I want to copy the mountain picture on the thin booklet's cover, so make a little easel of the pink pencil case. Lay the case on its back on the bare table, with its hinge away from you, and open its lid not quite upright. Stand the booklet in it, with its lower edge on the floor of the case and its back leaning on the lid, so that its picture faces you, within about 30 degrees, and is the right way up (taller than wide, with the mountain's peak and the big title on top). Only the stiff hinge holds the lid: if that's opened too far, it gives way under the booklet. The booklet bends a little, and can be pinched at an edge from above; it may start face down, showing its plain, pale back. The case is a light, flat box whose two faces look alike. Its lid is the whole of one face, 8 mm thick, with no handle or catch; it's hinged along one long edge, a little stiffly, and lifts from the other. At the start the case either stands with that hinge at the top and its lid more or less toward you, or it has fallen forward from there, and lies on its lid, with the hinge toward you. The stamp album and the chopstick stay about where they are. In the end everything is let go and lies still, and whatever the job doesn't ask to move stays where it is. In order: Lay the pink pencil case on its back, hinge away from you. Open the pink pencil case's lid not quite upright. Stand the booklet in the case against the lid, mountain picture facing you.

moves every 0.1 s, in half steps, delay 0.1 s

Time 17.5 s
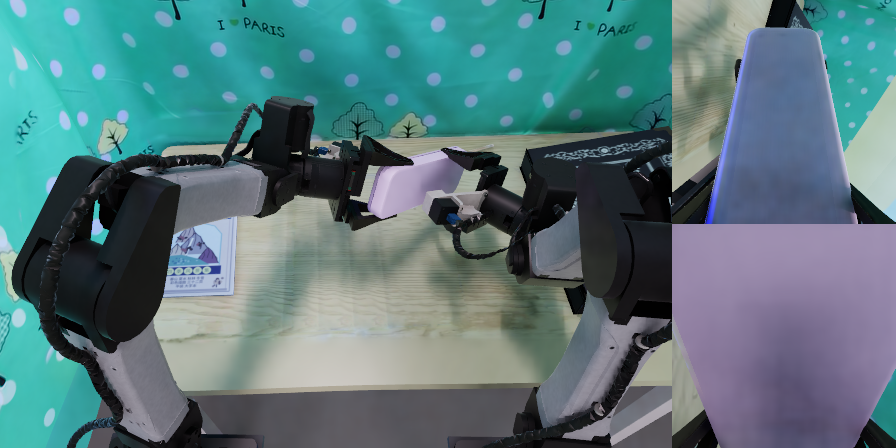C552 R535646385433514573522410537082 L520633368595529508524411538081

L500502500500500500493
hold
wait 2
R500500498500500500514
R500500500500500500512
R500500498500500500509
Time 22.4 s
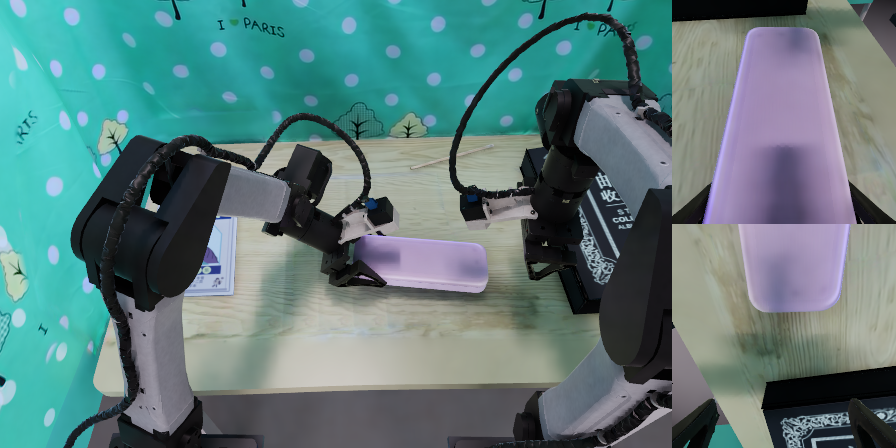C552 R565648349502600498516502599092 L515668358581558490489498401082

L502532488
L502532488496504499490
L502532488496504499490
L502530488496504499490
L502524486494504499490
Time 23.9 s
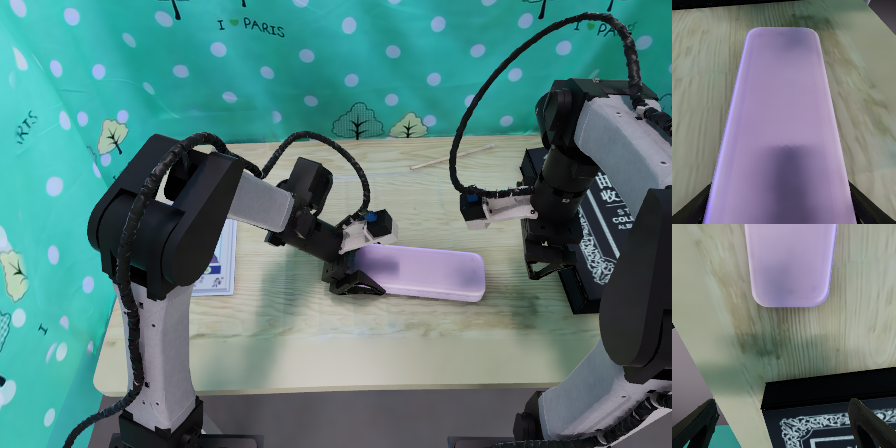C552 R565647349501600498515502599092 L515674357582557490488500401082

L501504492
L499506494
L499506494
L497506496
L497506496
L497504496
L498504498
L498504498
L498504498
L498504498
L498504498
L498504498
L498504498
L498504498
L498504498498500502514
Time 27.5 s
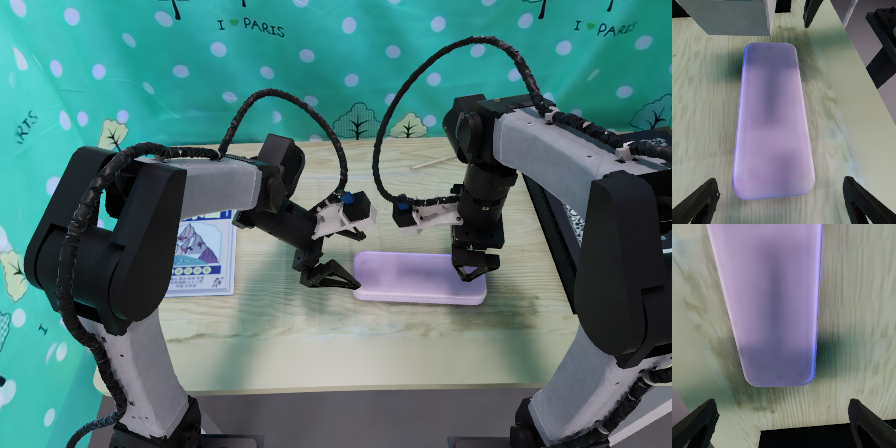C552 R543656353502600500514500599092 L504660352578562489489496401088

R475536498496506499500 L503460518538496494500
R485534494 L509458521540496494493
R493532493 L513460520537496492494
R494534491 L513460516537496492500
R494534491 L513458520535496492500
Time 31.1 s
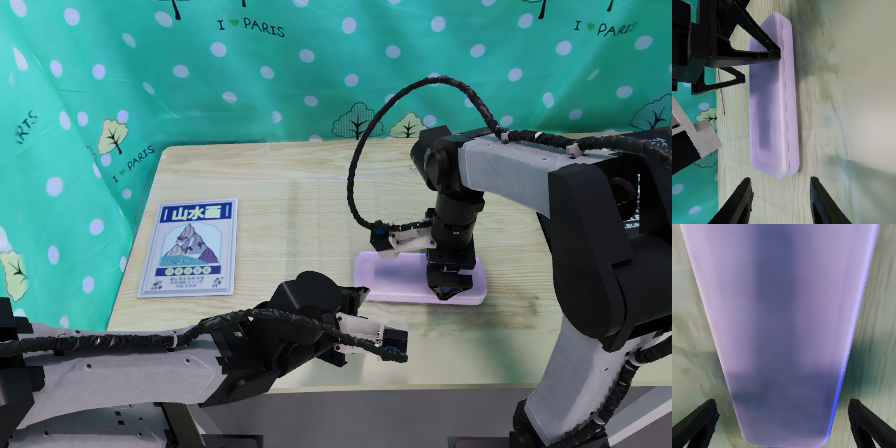C552 R536667352502600498510502600093 L506660334556554562492579439041

R500506502 L492478542543470505500
R500506502 L497474545532476499500
R500504502 L499474545526480496500
R501504504 L504480538519486495500
R503504504 L504484536516488498500
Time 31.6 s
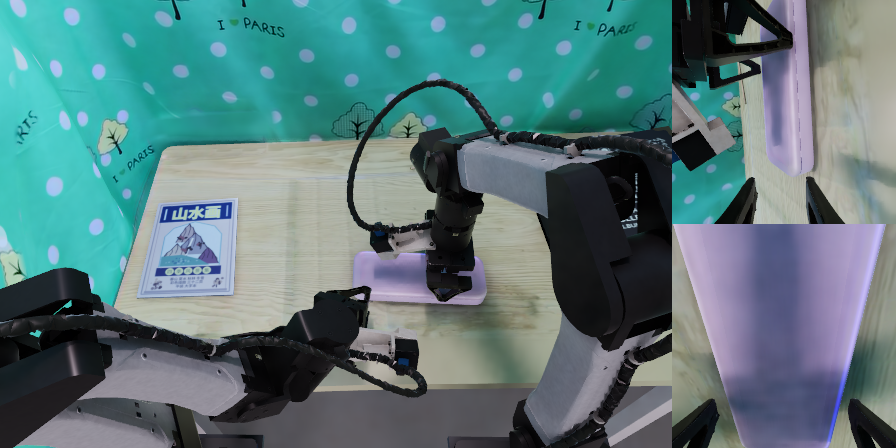C552 R536668352502600498510502600093 L506661337548545576493588453037

R502502502 L504484536514488498500
R502502502 L505484534512488496500
L504482528512490496500
L504478526512490496500
L503476522512490496500
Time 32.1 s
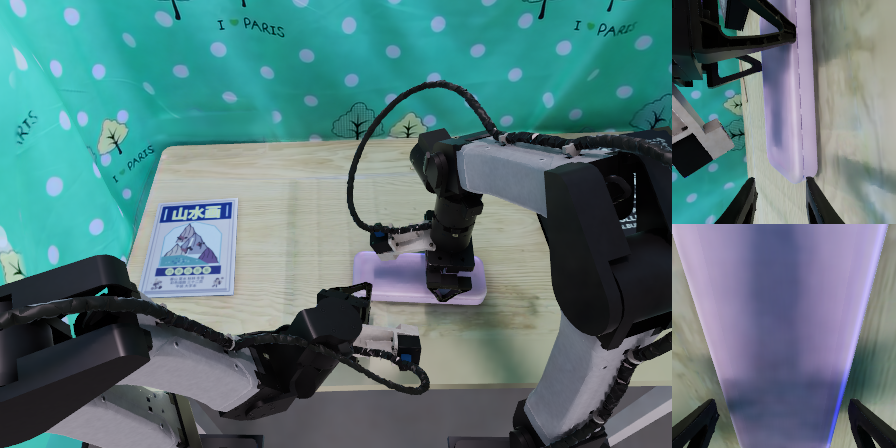C552 R536668352502600498509502600093 L507662340547543577493589455037

L501480522510490496500
L501482520508490497500
L501484520508490499500
L501484516508492499500
L498490512506494499500
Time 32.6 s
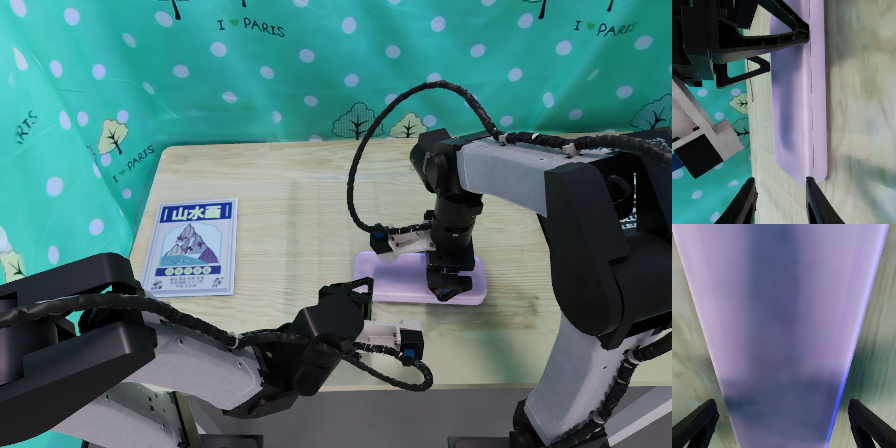C552 R536668352502600498508502600093 L507661341545540579495590457037

L497496507
hold
hold
hold
hold
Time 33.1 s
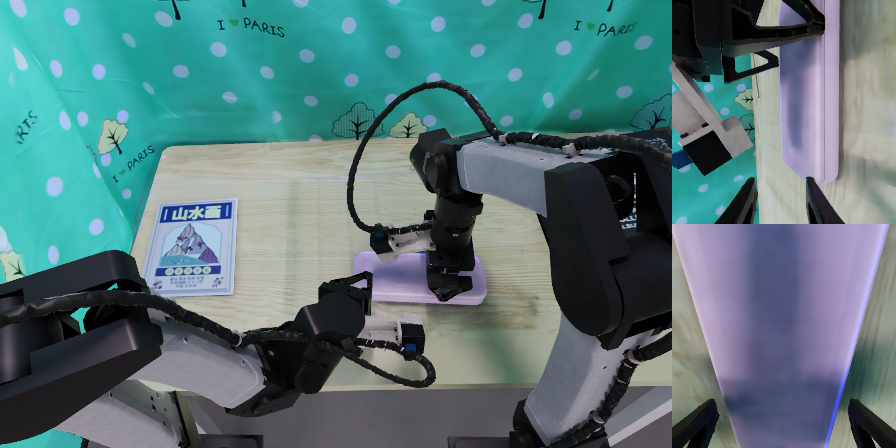C552 R536668352502600498508502600093 L507660343543538581497591459037

hold
R500502500
R500502500500500500495
R500502500500500500495
R500500500500500500493
R500500500500500500493
R500500500500500500493
R500500500500500500493
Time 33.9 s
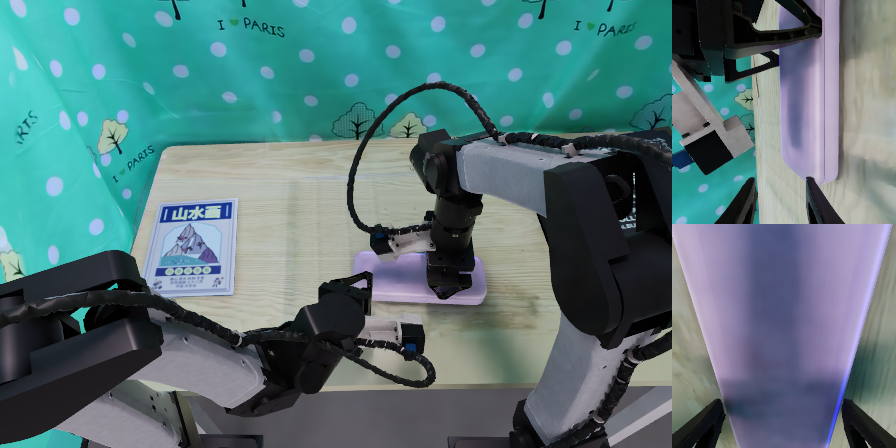C552 R536669352502600498508502600083 L507660343543538581496591459037

R500500500500500500493
R500500500500500500495
R500500500500500500495
R500500500500500500506
hold
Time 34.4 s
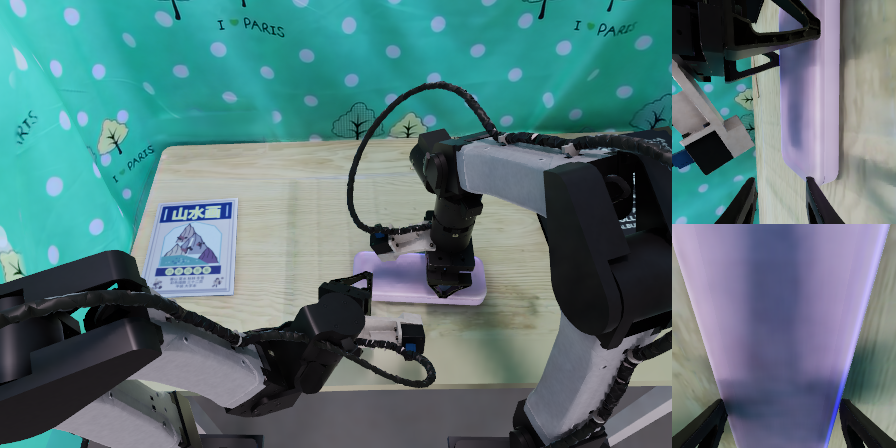C552 R536669352502600498508501600080 L507660343543538581497591459037

R500496500488500500500
R500492500476500502500
R499488504466500503500
R498486500460500504500
R499484492456500505500
R498484486454500505500
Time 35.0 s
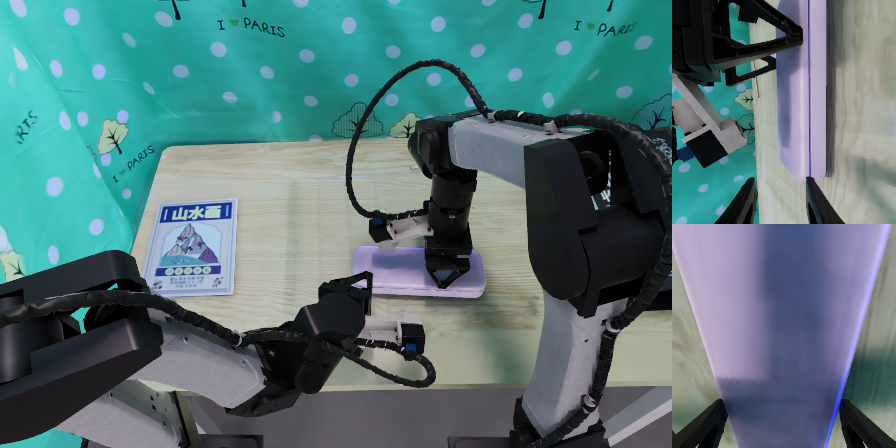C552 R536667356503599485508515599080 L507660343543538581497591459037

R499482484452500505500
R499482482452500505500
R499486478462500506500
R498490474474500504500
R500492472483500505500
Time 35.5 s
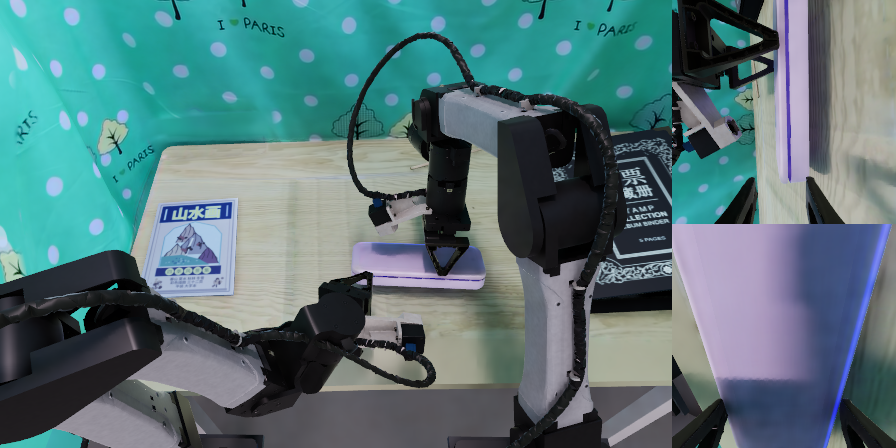C552 R536666358502594465508535593080 L507660343543538581497591459037

R498492474485500504500
R499494478486502504500
R497496482488502504500
R498496486492502503500
R498496490494500503500
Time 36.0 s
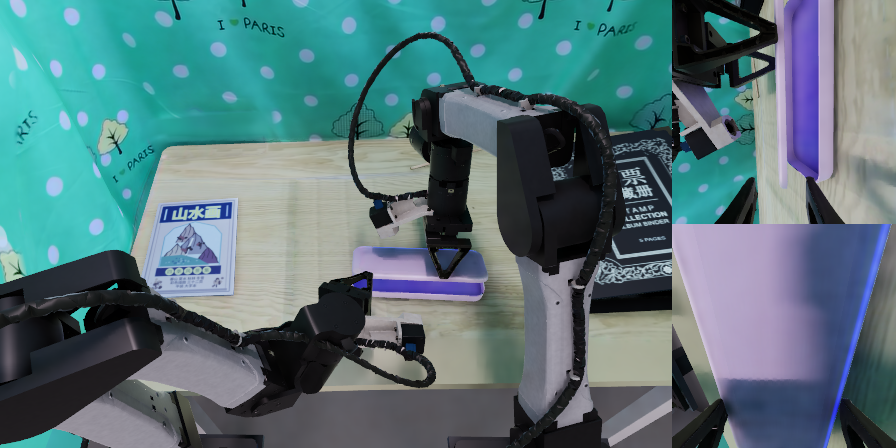C552 R536665355501592460507539592080 L507660343543538581497591459037

R497498494
R497498496
hold
hold
hold
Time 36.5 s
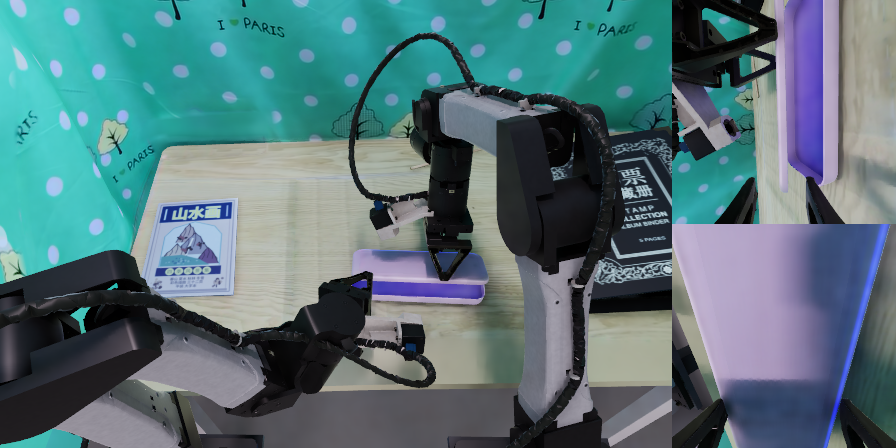C552 R536665354500591458507542591080 L507660343543538581497591459037

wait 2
L505502503
L511504508
L516506512502498500500
L519504515504496497500
L517500518503496495500
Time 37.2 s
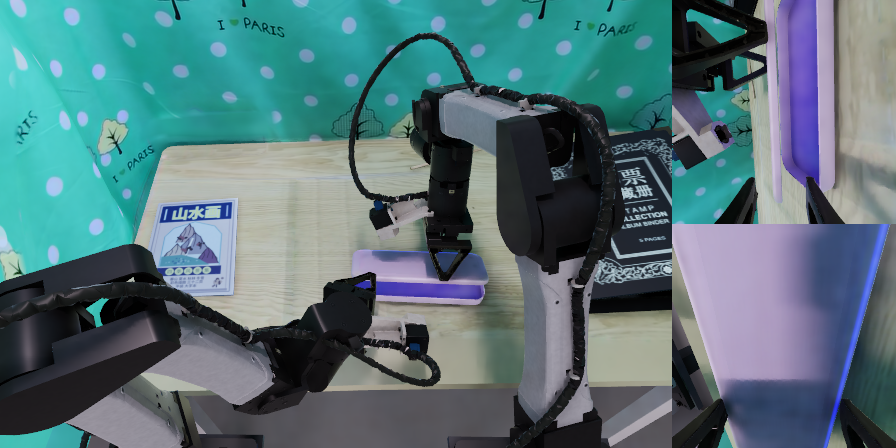C552 R536665354500591458507542591080 L508662343543540581494591458037

L518494522505496493500
L514492524505496493500
L513496528505496493500
L510498527503498495500
L510498525503500495500
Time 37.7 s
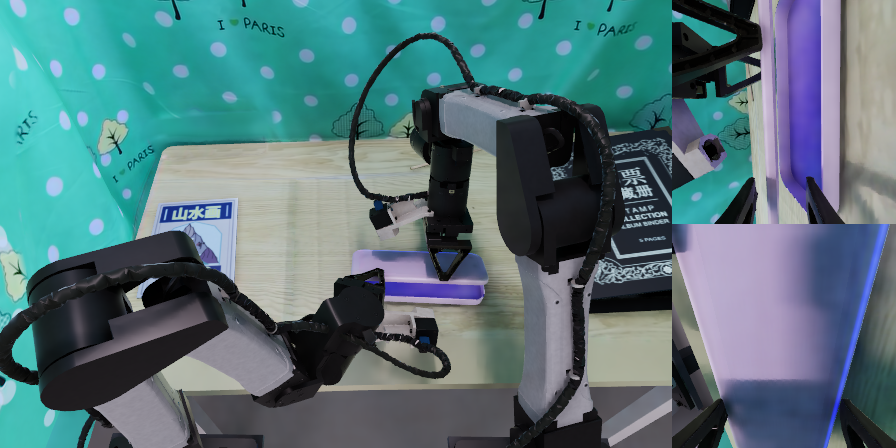C552 R536665354500591458507542591080 L511664347541540582496591458037

L509494521503500495500
L511496519503500495500
L511498519
L509500519
L506498515
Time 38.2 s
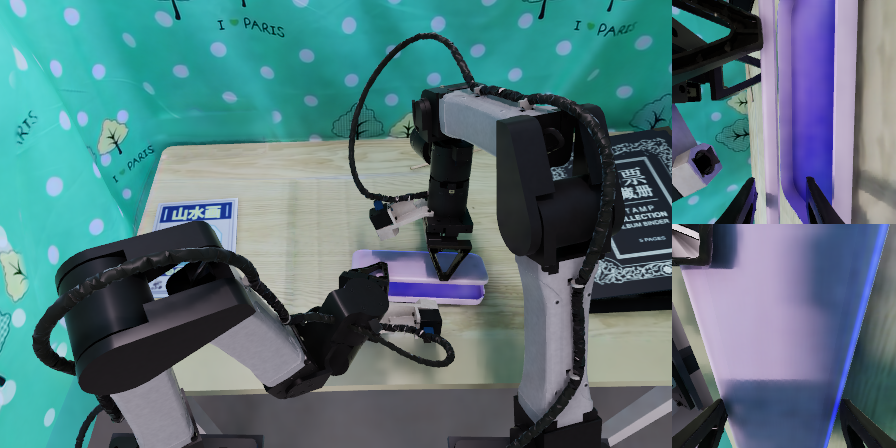C552 R536665354500591458507542591080 L513665350541540582497591458037

L504494510
L505490505
L503492504
L501492504
L501492504504502497495
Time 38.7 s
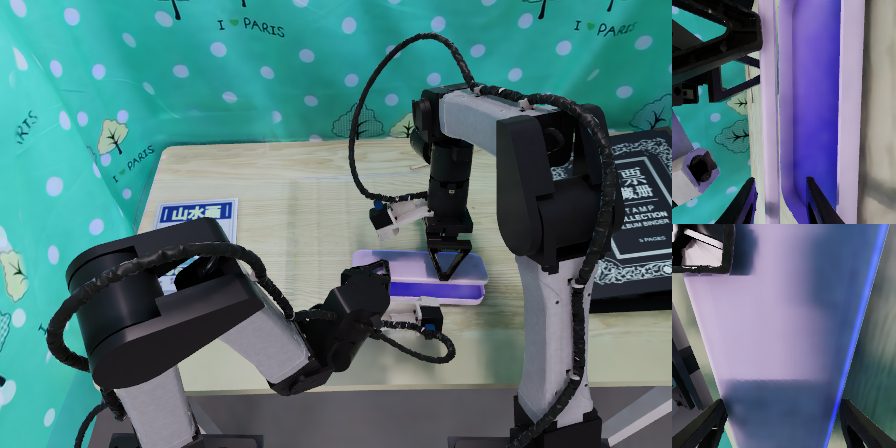C552 R536665354500591458507542591080 L514665352541539582497591458037

L501494504504502497495
L498498502502500500490
L498502498500500500490
L498504498500500502490
L498504498500500502490
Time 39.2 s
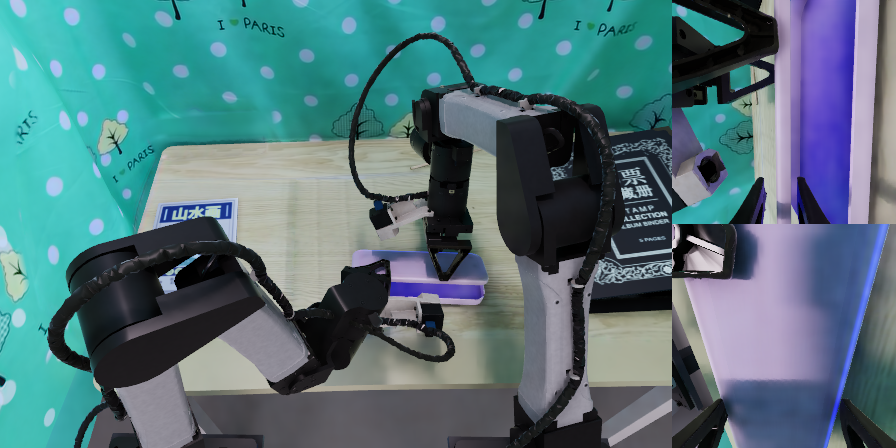C552 R536665354500591458507542591080 L514664352542537583498592460023

L497504496500500502490
L495504497498500502491
L496504499498500500493
L498504498498500500495
L498502498500500500495
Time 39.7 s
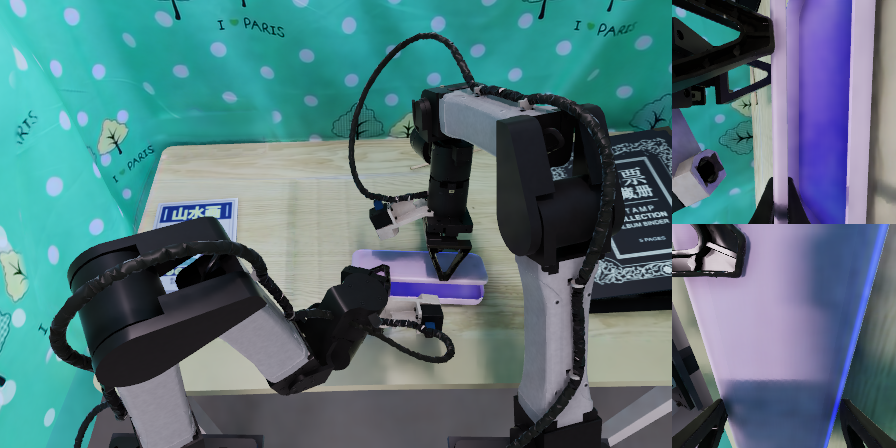C552 R536665354500591458507542591080 L514664352542537583498592460008

L498502498500500500495
L498502498500500502495
L498502498500500502505
hold
hold
hold
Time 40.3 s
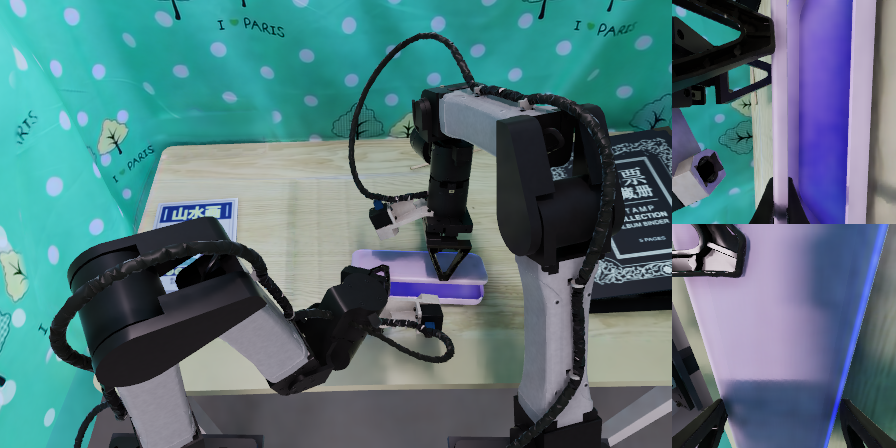C552 R535665354500591458507542591080 L514664352542537583498592460007

R502500502500500498514
R502500502500500498513
R502500500500500498509
R504502497
R503502495
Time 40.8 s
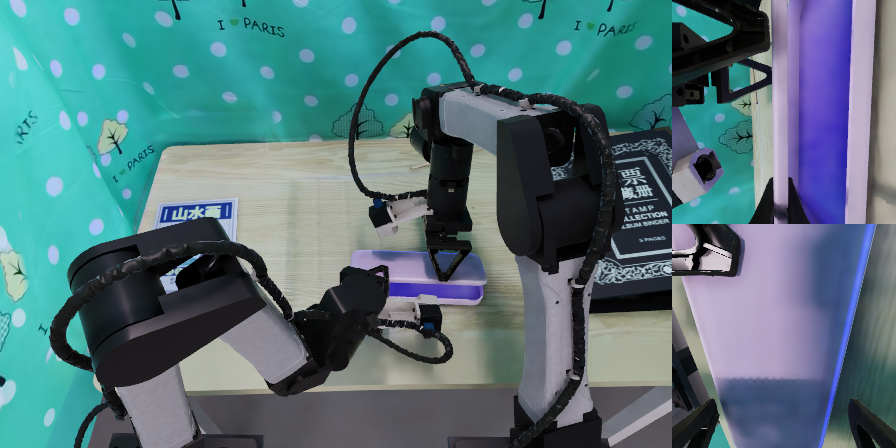C552 R535664355499591459507541591092 L514664352542537583498592460007

R503502495
R519476503510498498500
R532452509520496497500
R552434510530496497500
R568422506536496498500
R573424501538496498500
R575436498536496498500
